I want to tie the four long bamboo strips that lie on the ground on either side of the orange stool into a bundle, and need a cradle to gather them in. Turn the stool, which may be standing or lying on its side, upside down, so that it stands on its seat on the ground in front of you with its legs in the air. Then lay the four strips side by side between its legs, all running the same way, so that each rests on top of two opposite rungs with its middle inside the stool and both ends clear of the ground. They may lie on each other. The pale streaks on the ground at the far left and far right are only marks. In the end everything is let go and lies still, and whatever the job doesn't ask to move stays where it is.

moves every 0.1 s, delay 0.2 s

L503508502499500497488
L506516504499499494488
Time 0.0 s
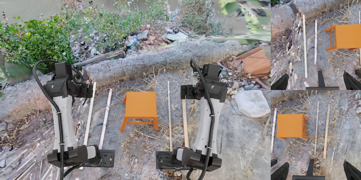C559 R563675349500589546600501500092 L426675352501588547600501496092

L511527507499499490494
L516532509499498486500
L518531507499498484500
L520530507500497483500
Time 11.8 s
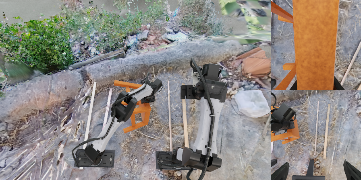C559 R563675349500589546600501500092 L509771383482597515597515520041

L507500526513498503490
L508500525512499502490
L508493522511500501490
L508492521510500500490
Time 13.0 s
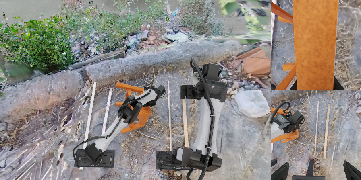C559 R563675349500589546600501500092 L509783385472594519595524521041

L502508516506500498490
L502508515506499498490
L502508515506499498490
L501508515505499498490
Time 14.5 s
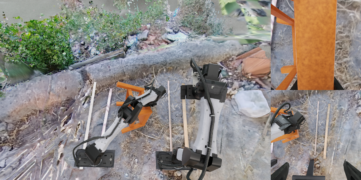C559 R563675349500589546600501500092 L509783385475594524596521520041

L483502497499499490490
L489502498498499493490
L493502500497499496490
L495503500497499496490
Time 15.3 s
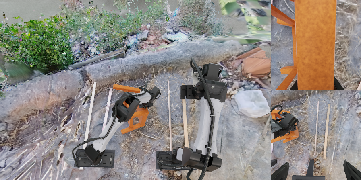C559 R563675349500589546600501500092 L505783384483595527597511521041

L496501502498499497540
L501497504501500498510
L505496502
L507495503502502499500
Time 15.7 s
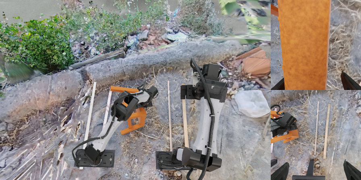C559 R563675349500589546600501500092 L502785383485596522597510523087

L506495504502502499500
L506495504
L505495504
L504495503
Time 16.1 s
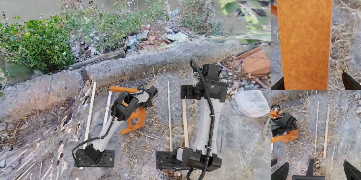C559 R563675349500589546600501500092 L502785383485596522597510522087

L505488501503501499500
L505480499503501498500
R496504502500500500474 L506466494504502498500
R491509504501499500474 L507454492505502497500
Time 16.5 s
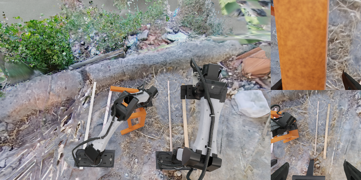C559 R563675349500589546600501500092 L503784383486596523597509522087

R490511504501499500488 L509453494506502496500
R481516505 L502456494505502496463
R475519508503500501500 L493463492504502497463
R473524508503500501500 L487466491503502498482
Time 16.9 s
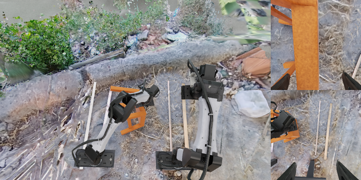C559 R559679351498589546600501503067 L505771381491596528598504519068

R474526508502501501500 L479472493502503499500
R473526508502501501500 L470477496501503499500
R473526509 L462482498499503499500
R481519505501503501500 L467487500
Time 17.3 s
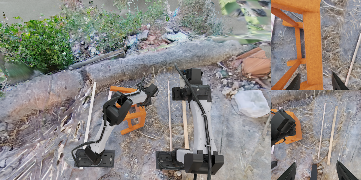C559 R549689356494587549600502508067 L501762378494595531599502516051

R482519505502503501500 L466488499
R479521509503502501500 L464489497499503500500
R474526509502501501500 L456488497498503500500
R481520506 L465489500499503500500
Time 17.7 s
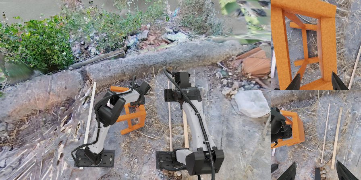C559 R541697359493586550600503509067 L490759378494595530599502515051

R481523507500502500500 L466491499499503499500
R478527510501501500500 L464492497499504499500
R474533511 L457492495498504499500
R482527507499501500500 L466492498499503499500
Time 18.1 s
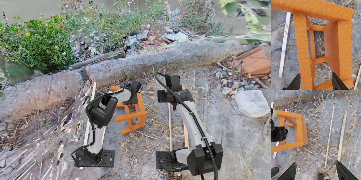C559 R532703362490584553599504512067 L478757378495596529599502513051

R482526507 L467493497499504499500
R478526510501501500500 L465494496498505499500
R473532511501500500500 L457494495498504500500
R481528506 L466494497499504499500
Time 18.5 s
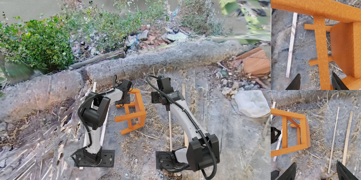C559 R524711365488583554599505514067 L466755377496596528599501511051

R482527506499502499500 L468496496499504499500
R479527509501501500500 L466497496499505499500
R474532511 L458497495498505499500
R482529505499501499500 L467497496499504499500
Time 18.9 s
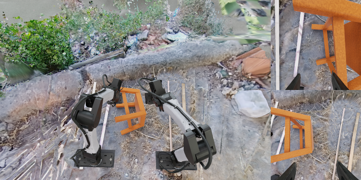C559 R516719369486582556599506516067 L454753377497596527600501509051

R481527506500501499500 L468497496499505499500
R479527509502501500500 L467499494498505499500
R474533510501500499500 L459499494498505499500
R482529504 L468499494499504499500
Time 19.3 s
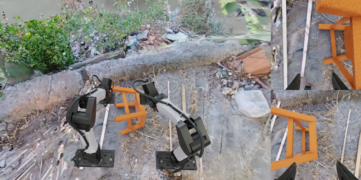C559 R507727373484580557598507518067 L442753377497596526600501507051

R482528505499501499500 L469500493499505498500
R478525510502501500500 L468500493498505498500
R473530512502500500500 L460501494498505498500
R479524509 L470500495499505498500
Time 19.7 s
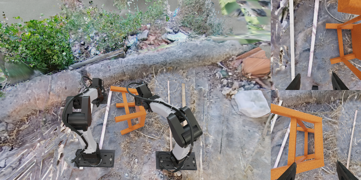C559 R500737375483580557598507520067 L429753376498597525600501505051

R478520512502500500500 L472501496499505498500
R473516518505500502500 L471502497498505498500
R467520520505499502500 L464503498498505498500
R474517514503500501500 L471503501499504498500
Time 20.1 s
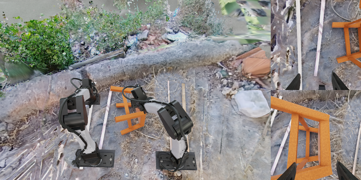C559 R493747377481580557597506523067 L418753374499597525600501503051

R477514513503501501500 L480504501499504498500
R478509515504501501500 L488505500498504498500
R478509515504501501500 L489505501498503498500
R481509512503501501500 L489505501498502498500
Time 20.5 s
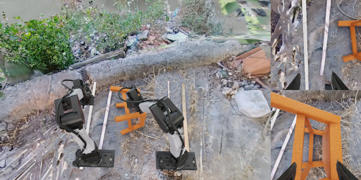C559 R486754380480580557597507525067 L409753374499597525600501500051

R483507511503501501500 L490505500498501497500
R485504511504501501500 L492504501499501497500
R488501509504501501500 L495504501
R490501508503501501500 L498504501
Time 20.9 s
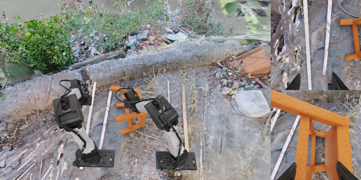C559 R482759382479579557596506526067 L406753374499597524600501498051

R490501509503501501500 L498504501
R488502509503501501500 L498504501
R488503509503501501500 L498504501
R487502508503501501500 L499503500
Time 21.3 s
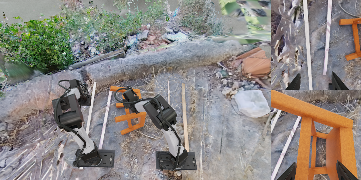C559 R481760383479579558596506526067 L406753374500597524600501497051

R490500507503501501500
R492498507503501501500
R493497507502502501500
R494497506
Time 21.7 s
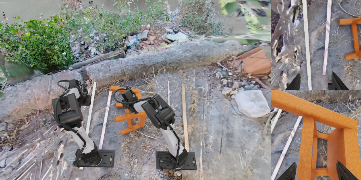C559 R479761383478578558596507527067 L406754374502597524600499498051

R494498506
R495499505
R496499503
R498499502
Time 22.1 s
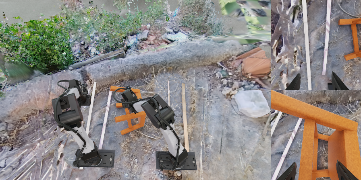C559 R478761384478578559596507526067 L406754374502597523600499498051

hold
hold
hold
hold
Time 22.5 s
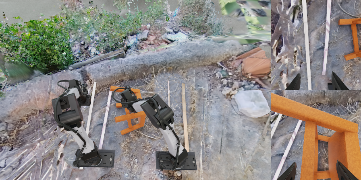C559 R477761385479577560596507525067 L406754374502597523600499498051

R495500498
R490500497500499498500
R486500495
R486499495500500498500
R492499497
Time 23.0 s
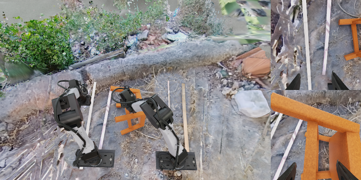C559 R474761384479578560596506526067 L406754374502597523600499498051

R498500500
hold
R503501500
R502502501
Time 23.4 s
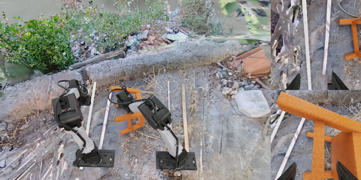C559 R472760383480577560596505526067 L406754374502597523600499498051

R501504503
R499513510499501499500
R498522517
R498528521499502498500
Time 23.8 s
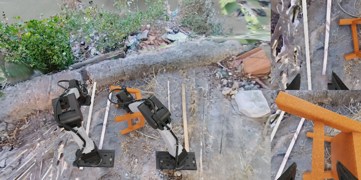C559 R471762384480578560596505526067 L406754374502597523600499498051

R499529521499502498500
R501522520
R503515518500503499500
R504508513
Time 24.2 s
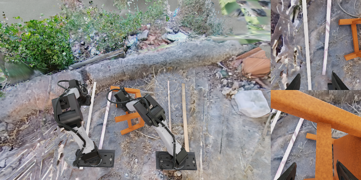C559 R468772389482579559597504525067 L406754374502597523600499498051

R505503508
R506501505
R507501504
R507501504
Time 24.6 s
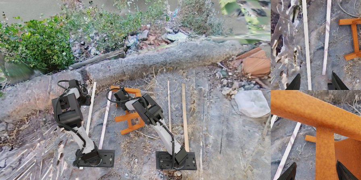C559 R468773392483579559597503524067 L406754374502597523600499498051

R507501503
R506501503
R503501501
R501501500500500500460
R500501499500499500460
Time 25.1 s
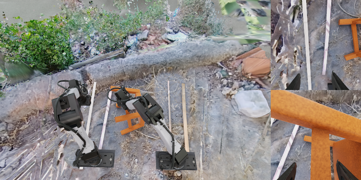C559 R469773393484579560597503523067 L406754374502597523600499498051

R500501499500499500460
R498501498500499500473
R498501498499499500474
R498500498499499501474
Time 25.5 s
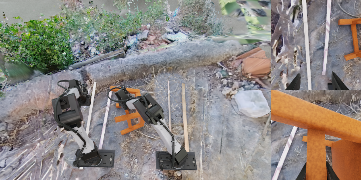C559 R470773393484579560598503522027 L406754374502597523600499498051

R499500499500499501474
R498500498
R499501498
R499494498
R499487499
R500472499
R501457500
R499452501
R502440508503500507490
R506430515506501511490
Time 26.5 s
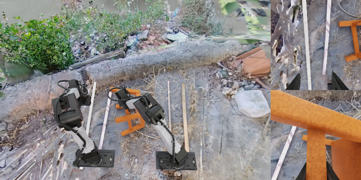C559 R471773390485583554597503523027 L406754374502597523600499498051

R506432518507502510490
R505435520509503509490
R512439519507503513490
R521440518505503519490
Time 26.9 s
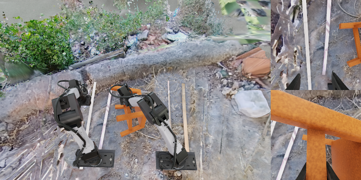C559 R473764392479582553597510522027 L406754374502597523600499498051

R518444518505503517490
R520442522506503520490
R520442521506502524490
R521444518504501529490
